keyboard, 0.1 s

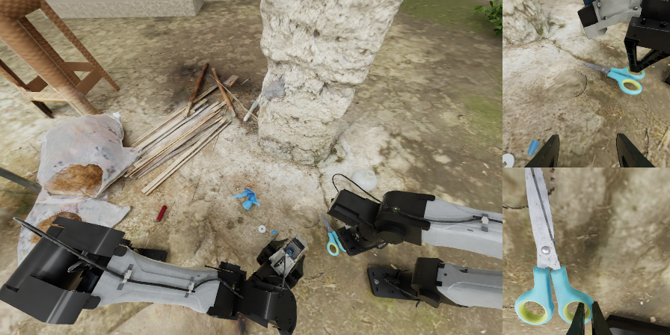R 263 572 95, 4 100 -3, 95 -3 30, 8. L 95 542 72, 67 46 58, 67 -4 -74, 55. Camera 622, -3 84 54, 100 4 0

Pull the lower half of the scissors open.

R> x8 L> d16 f1 s5 i1 l1
